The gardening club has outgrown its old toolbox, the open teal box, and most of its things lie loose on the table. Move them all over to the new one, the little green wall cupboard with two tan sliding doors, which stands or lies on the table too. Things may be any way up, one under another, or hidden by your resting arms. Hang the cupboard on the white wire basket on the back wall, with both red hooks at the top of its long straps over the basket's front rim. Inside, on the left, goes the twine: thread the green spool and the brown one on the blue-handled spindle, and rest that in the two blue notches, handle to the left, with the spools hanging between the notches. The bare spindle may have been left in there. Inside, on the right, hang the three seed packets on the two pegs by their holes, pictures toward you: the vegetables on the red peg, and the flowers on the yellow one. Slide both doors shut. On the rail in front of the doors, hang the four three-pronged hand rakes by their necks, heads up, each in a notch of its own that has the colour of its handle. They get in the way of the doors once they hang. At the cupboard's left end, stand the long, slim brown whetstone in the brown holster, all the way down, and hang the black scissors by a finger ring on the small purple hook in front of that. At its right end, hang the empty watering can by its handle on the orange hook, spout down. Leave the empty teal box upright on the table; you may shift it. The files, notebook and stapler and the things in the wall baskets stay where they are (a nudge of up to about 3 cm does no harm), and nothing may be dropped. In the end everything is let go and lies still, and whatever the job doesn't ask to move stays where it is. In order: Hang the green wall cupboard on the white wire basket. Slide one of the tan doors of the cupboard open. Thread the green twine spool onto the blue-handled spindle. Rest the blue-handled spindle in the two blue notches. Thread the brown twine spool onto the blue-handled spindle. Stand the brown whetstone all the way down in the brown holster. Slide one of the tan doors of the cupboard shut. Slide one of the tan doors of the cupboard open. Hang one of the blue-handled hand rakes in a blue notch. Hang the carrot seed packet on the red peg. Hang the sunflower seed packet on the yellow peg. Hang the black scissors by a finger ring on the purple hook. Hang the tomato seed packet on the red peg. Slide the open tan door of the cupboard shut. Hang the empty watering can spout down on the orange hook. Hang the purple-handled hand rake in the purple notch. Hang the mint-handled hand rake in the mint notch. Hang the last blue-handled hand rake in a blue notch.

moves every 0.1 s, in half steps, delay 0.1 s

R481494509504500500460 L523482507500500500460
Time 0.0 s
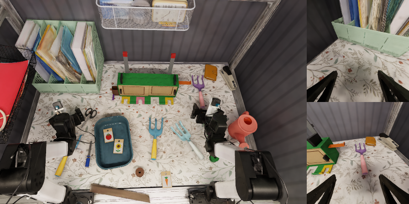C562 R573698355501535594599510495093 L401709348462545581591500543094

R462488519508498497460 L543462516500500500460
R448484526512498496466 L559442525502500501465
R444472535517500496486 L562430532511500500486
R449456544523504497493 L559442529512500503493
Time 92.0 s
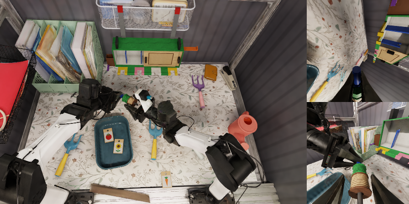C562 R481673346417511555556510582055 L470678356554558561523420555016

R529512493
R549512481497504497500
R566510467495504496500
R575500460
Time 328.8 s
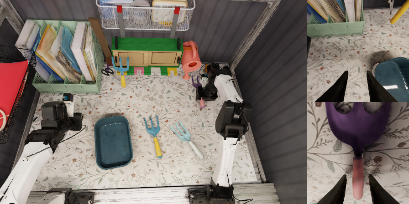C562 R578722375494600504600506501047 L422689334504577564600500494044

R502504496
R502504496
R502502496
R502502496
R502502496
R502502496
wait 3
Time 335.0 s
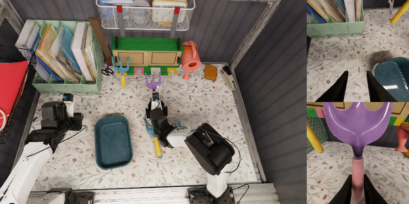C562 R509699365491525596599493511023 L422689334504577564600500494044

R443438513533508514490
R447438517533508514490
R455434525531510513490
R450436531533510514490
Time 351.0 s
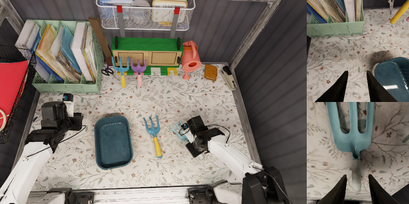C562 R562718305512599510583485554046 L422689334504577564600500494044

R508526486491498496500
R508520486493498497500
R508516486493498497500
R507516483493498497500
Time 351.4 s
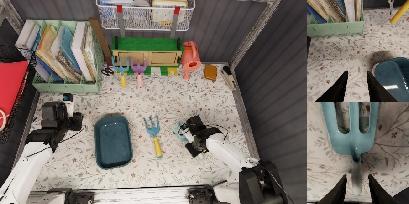C562 R562720305512599508583485554046 L422689334504577564600500494044

R507516483493498497500
R507516483493498497500
R506516485493498497500
R505512489494500498500
R502506494
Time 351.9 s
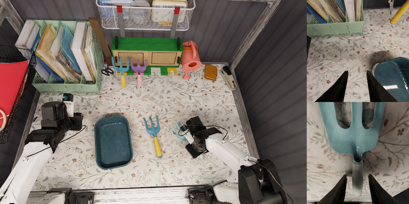C562 R563721304513599506582486555046 L422689334504577564600500494044

hold
hold
hold
hold
R500498500500500500460
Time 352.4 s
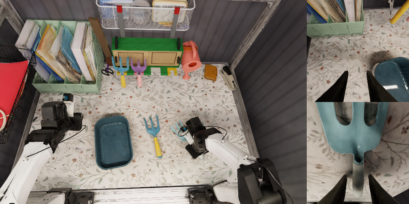C562 R563722303513599505582486556046 L422689334504577564600500494044

R500498500500500500460
R500498500500500500476
R500498500500500500478
R500500500500500500478
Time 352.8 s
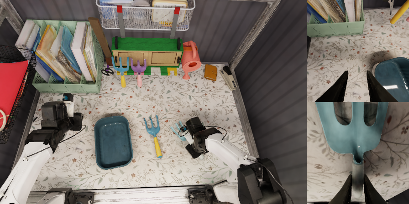C562 R563722303513599505582486556023 L422689334504577564600500494044

R500500500500500500478
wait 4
R497472501
R495444502502500501490
R478432526517502507490
R461430553533506514490
R460452548530506512490
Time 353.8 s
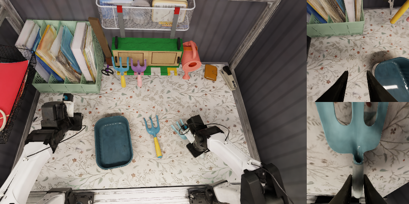C562 R562716305512599508582485555023 L422689334504577564600500494044

R453464556532508516490
R446464573540510519490
R450466568539508516490
R443460580546510519490
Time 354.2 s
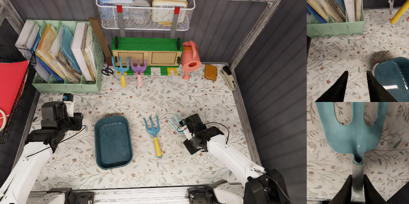C562 R557713310508598519584484551023 L422689334504577564600500494044

R440456588552512522490
R451458577544510518490
R449456581548512520490
R447454586552514522490
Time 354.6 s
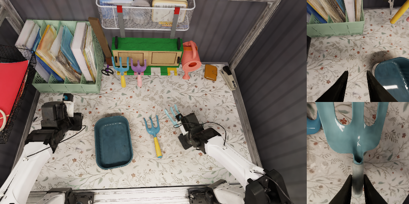C562 R550710318501594534587483546023 L422689334504577564600500494044

R454458574545512517490
R452456580549512518490
R448456584552514520490
R455464572543512516490
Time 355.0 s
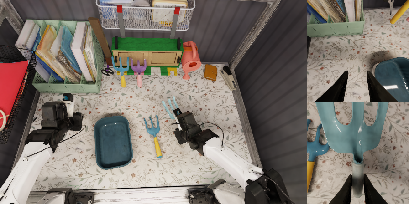C562 R543707326496586550590482539023 L422689334504577564600500494044

R451460577546512519490
R447452586552514522490
R454454574546512519490
R450450579550514521490
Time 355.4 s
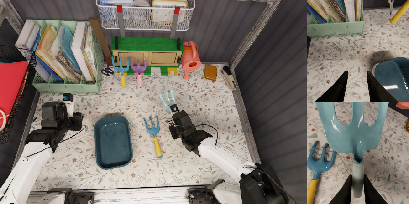C562 R537705334492577564592481533023 L422689334504577564600500494044

R448444584555516525490
R455448572547514522490
R451444575551514523490
R447434580556514526490
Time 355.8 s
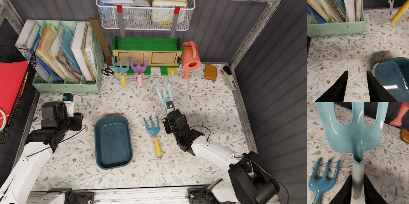C562 R531704342491566574594482528023 L422689334504577564600500494044

R454438570549512523490
R450432572552514526490
R447418582559516529490
R453420571554514527490
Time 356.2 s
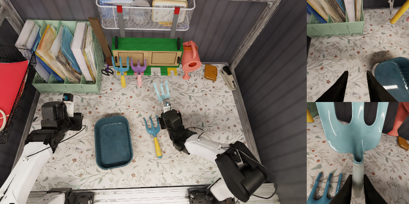C562 R525703350490552585596484521023 L422689334504577564600500494044

R447414575557514530490
R445400581562514532490
R451406571555512529490
R456412568552512526490
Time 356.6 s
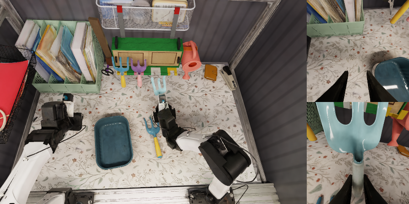C562 R518701360491536593598488514023 L422689334504577564600500494044

R466414566550512525490
R465416570548512524490
R474428552539508521490
R485434541532508518490
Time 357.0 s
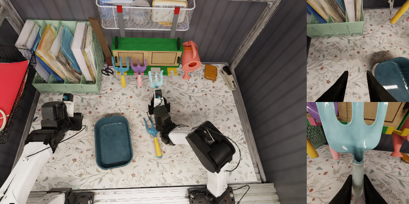C562 R514697368492521597599492510023 L422689334504577564600500494044

R493440538526506515490
R496448542521506513490
R498456536517504511490
R499462534516504509490
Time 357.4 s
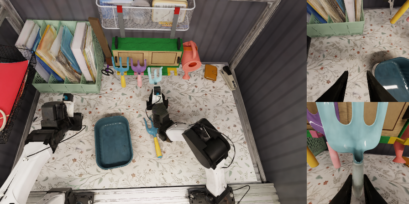C562 R511693374493514599600495508023 L422689334504577564600500494044

R494466530514502508490
R490470528512500507490
R491468527512500507490
R492470525512500507490
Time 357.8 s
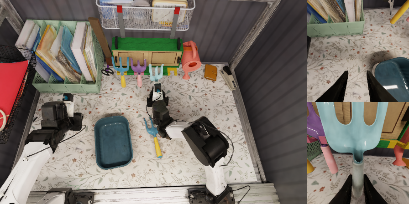C562 R512692377494512599600496506023 L422689334504577564600500494044

R492472518510500506490
R490476513510500506490
R492476510510500506490
R492474510510500506490
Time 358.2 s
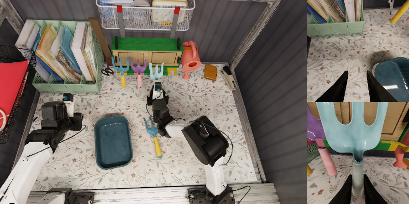C562 R512692378495512599600496506023 L422689334504577564600500494044

R492474510510500506490
R492474510510500506490
R494474508510500506490
R498478506508500506490
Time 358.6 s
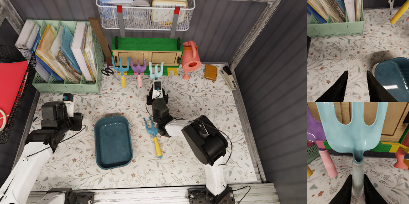C562 R512691379495510599600497506023 L422689334504577564600500494044

R498484504507500505490
R497492501
R497496501
hold
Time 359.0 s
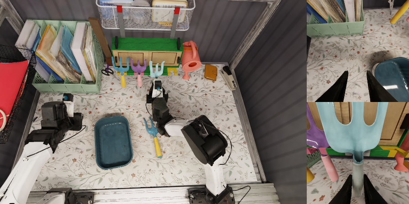C562 R511688380495507600600499506023 L422689334504577564600500494044

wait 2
R498502504
R496500509
R496500514
R498504516500500500490
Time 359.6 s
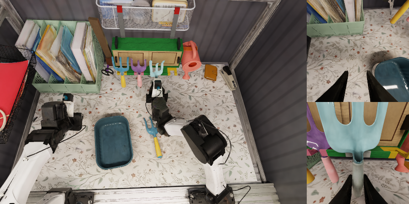C562 R511688381495506600600500506023 L422689334504577564600500494044

R498508514
R501510513498502499490
R499508513
R499504513500502500490
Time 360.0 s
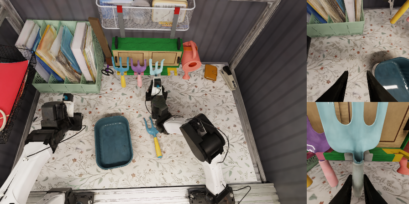C562 R510688383495505600600500505023 L422689334504577564600500494044

R501504513
R503506514
R501506518500502500490
R500506522
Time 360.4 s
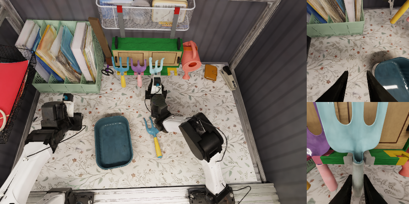C562 R510687385496503600600501504023 L422689334504577564600500494044

R500510522500502500490
R500510520
R499510513
R499512508
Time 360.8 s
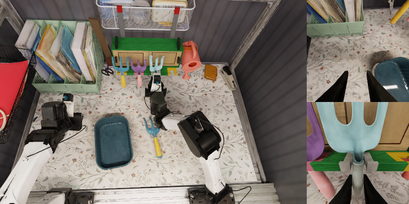C562 R510688389497502600600502503023 L422689334504577564600500494044

R498516504
R499522502497500497490
R502524501495500496490
R502516501
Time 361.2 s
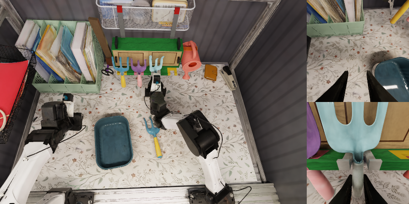C562 R510690390497503600600501503023 L422689334504577564600500494044

R502508501
R500504500
R500504500
R500504500
R500504500
R500504500
R500504500
R500504500
R500504500
R500504500
hold
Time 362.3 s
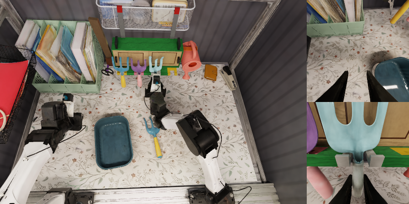C562 R510691390497504600600500503023 L422689334504577564600500494044

hold
hold
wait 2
R500500500500500500524
R499500497500500500524
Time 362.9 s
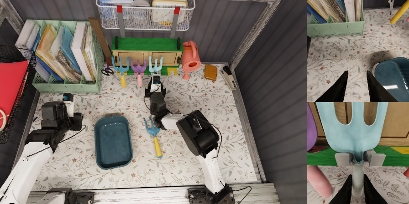C562 R510691390497504600600500503024 L422689334504577564600500494044

R499500497500500500521
hold
R499502487
R500502474
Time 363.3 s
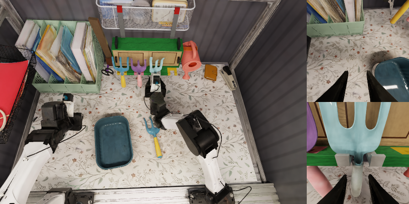C562 R510691390497504600600500503046 L422689334504577564600500494044

R502502453
R501502435
R498484426
R498460426508502508500
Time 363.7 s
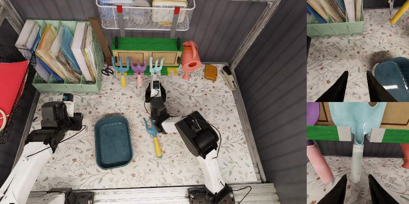C562 R510697385496508600600497504046 L422689334504577564600500494044

R504454422494502508500
R510464420478500506500
R512480414464498504500
R513500412454498502500
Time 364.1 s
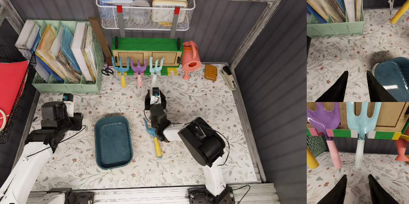C562 R509694372493514599600498507046 L422689334504577564600500494044

R513526406444496498500
R515548402438494494500
R515556396434494492500
R515558391432492491500
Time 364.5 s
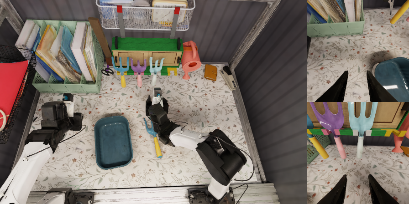C562 R510692361490534593600501510046 L422689334504577564600500494044

R516558388432492491500
R516550390434492492500
R513538391436492493500
R511528390438492494500
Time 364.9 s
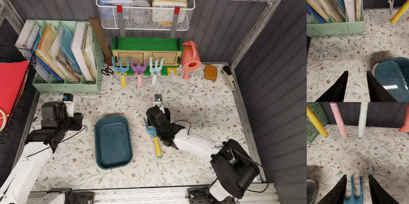C562 R511699347488561578599501514046 L422689334504577564600500494044

R514524389440492494500
R515524385440492494500
R518522384438492494500
R518520384438492494500
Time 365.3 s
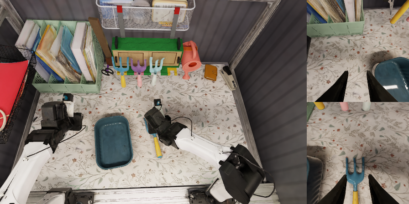C562 R512703334487581557598503518046 L422689334504577564600500494044

R516514388441494495500
R517512397448494496500
R516508409454494496500
R513500432468496498500
